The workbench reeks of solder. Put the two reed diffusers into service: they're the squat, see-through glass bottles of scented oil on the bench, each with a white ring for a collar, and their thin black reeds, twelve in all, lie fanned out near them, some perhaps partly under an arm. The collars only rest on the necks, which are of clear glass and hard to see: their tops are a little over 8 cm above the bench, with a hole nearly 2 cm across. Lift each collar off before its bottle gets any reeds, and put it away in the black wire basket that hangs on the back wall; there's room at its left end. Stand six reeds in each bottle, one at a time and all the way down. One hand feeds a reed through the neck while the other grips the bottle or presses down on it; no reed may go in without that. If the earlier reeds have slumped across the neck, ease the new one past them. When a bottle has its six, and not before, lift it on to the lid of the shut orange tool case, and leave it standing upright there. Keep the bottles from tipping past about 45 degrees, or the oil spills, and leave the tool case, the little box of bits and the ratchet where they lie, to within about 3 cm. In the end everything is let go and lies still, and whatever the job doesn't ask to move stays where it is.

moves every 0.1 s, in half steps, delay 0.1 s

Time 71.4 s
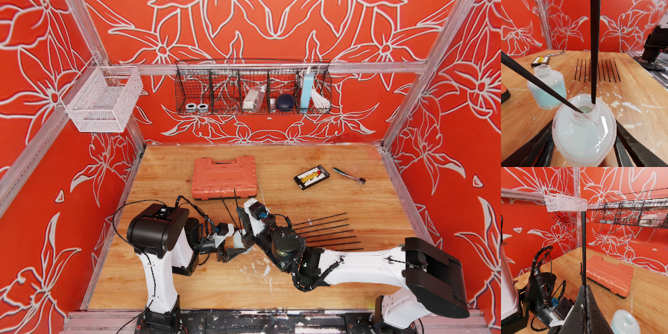C550 R491661344438502578578499562002 L495708342595518523524499403068

R499542504 L500504498
R499548504 L500504498
R499554504 L500504498
R498560502498498492499 L500504498
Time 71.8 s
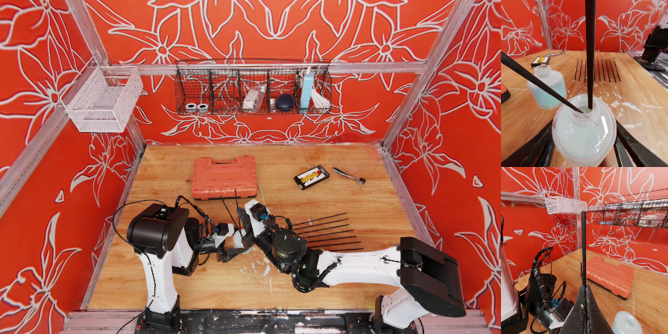C550 R491661344438499578578501562002 L495708342595518523524499403068

R498564502498498490499 L500504498
R498570502498500488499 L500504498
R498576502497500486499 L500504498
R498582500495498485499 L500504498
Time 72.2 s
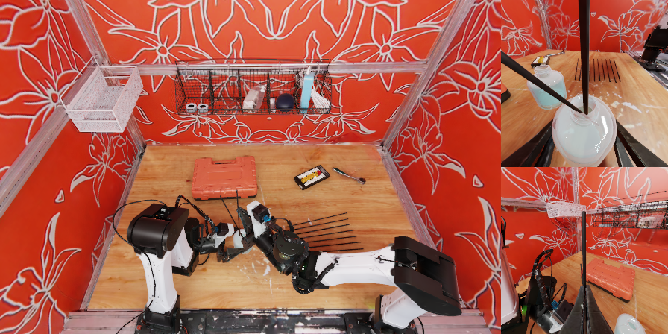C550 R491661344438495578578503562002 L495708342595518523524499403068

R498582502495498483499 L500504498
R498588500494498481499 L500504498
R496594501494498479499 L500504498
R496600501493498477499 L500504498
